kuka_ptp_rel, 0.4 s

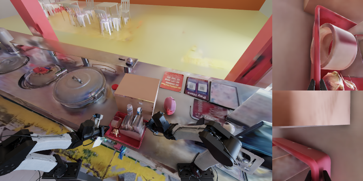R joints 43 90 34 12 -2 71, 274 -133 47, 49 52 -69, -26 -67 -69, 16. L joints -43 82 21 25 3 -36, 250 154 54, 56 -59 -59, -33 -81 49, 7. Camera -108 -70 836, 68 2 -74, 0 -100 -2

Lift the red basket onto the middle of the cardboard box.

R: PTP_REL {A1 0.08, A2 -1.03, A3 1.13, A4 -1.96, A5 -0.16, A6 -0.07}
R: GRIP(10.7)
L: PTP_REL {A1 -0.04, A2 -1.39, A3 0.50, A4 -1.10, A5 0.03, A6 0.14}
L: GRIP(1.6)
